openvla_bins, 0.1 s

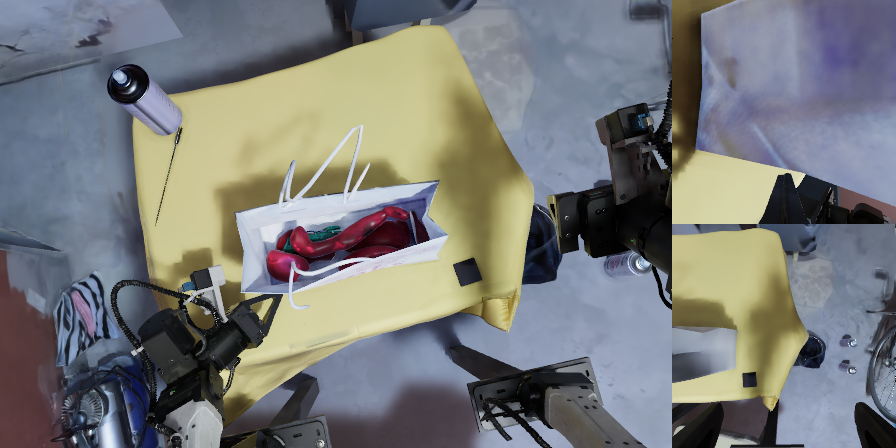R 302 -36 605, -5 -36 93, 97 -24 -4, 94. L -100 119 850, 65 -58 49, 43 -25 -87, 0. Camera 928, -5 -15 -99

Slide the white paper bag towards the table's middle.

128 128 128 128 128 128 255 127 122 128 129 128 128 0
